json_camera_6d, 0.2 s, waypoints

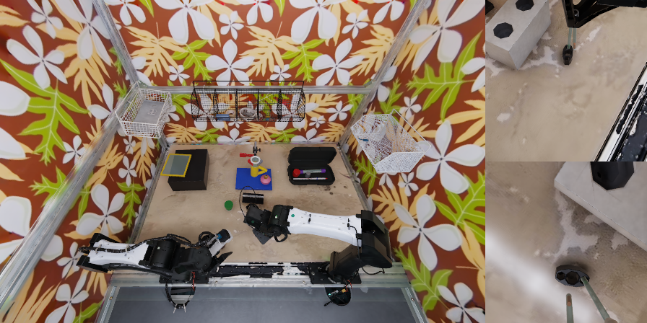R 86 294 788, -10 44 89, 78 -52 34, 7. L -62 318 694, 67 9 74, 52 66 -54, 52. Camera 896, -1 -63 -78
{"right": {"position": [0.086, 0.294, 0.788], "rotation": [-0.615, -0.732, 0.295, 0.783, -0.521, 0.340], "gripper": 0.007}, "left": {"position": [-0.062, 0.318, 0.694], "rotation": [0.535, -0.746, -0.397, 0.516, 0.661, -0.545], "gripper": 0.052}}

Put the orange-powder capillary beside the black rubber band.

{"right": {"position": [0.076, 0.294, 0.794], "rotation": [-0.597, -0.760, 0.257, 0.792, -0.506, 0.342], "gripper": 0.004}, "left": {"position": [-0.063, 0.318, 0.695], "rotation": [0.535, -0.746, -0.397, 0.519, 0.661, -0.543], "gripper": 0.053}}
